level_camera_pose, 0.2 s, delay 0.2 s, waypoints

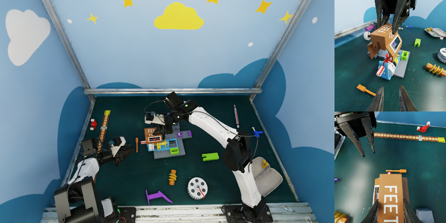R -52 716 455, -70 71 -8, -13 -1 99, 35. L -169 761 378, 82 28 50, 51 1 -86, 23. Camera 906, 1 78 63, 100 -2 0
R487679364430571492487499599035 L458690344582528550551501414023

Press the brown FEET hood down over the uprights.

R486684365428569491485497599000 L458690345582528550552501415023
